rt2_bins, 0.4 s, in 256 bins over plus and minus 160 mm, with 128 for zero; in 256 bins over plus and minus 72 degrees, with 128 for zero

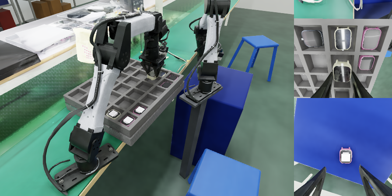R 177 -564 -30, -17 -20 -97, -64 77 -5, 74. L 165 -121 110, 3 -9 -99, -97 -26 -1, 41. Camera -402 403 581, 59 -51 -62, -65 -76 0

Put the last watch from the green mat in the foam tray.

0 125 126 105 129 128 127 47 128 128 121 128 128 128 160
